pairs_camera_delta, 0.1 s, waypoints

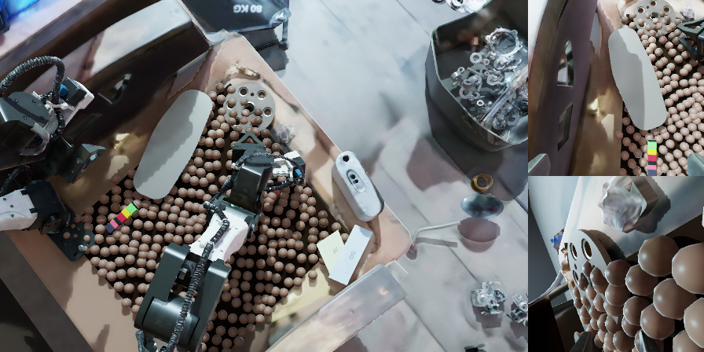R -30 -70 1125, 2 -65 76, -2 76 65, 32. L -309 -72 882, 40 -22 89, 72 67 -16, 93. Camera 1123, 0 -21 -98

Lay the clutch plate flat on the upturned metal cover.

R: position x=-1 y=-12 z=-20 rotation rx=+3.4 ry=+0.7 rz=+0.2 grip=-1 | L: position x=+6 y=+1 z=+1 rotation rx=+0.2 ry=-0.6 rz=+3.0 grip=+1
